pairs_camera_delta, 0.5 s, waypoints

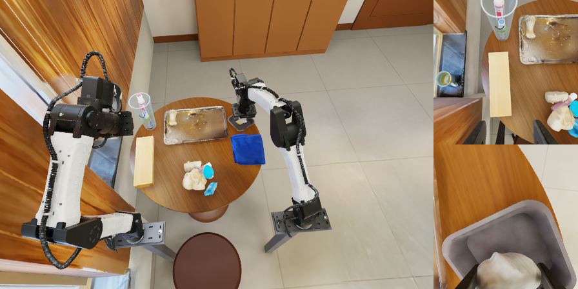R 117 -125 1093, -5 39 92, 98 -14 11, 50. L -291 -58 718, -3 -2 100, 100 -9 3, 43. Camera 900, -3 -53 -85

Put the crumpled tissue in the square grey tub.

R: position x=+0 y=-1 z=-1 rotation rx=-0.4 ry=+0.3 rz=-0.3 grip=+13 | L: position x=+1 y=+0 z=+0 rotation rx=+0.0 ry=+0.2 rz=-0.1 grip=+1
